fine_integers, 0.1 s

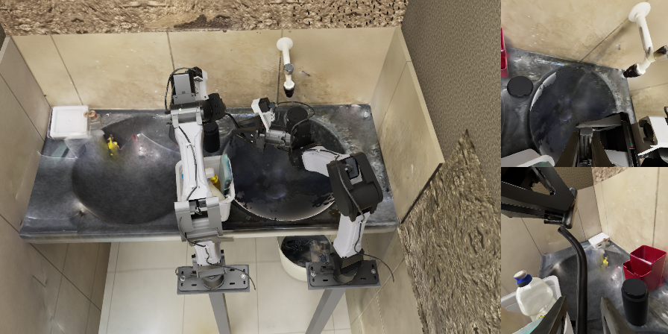R 367 104 244, 26 96 -3, 93 -26 -26, 33. L 380 151 327, 64 -45 -63, -9 -85 52, 12. Camera -437 95 1290, 54 -2 -84, -4 -100 0
36708,10406,24441,-15143,-8699,-11937,3347,38049,15104,32714,24246,1459,9093,1157

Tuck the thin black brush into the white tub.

36449,9315,24682,-15054,-8744,-12045,3438,36754,14777,33068,24600,1290,9872,480
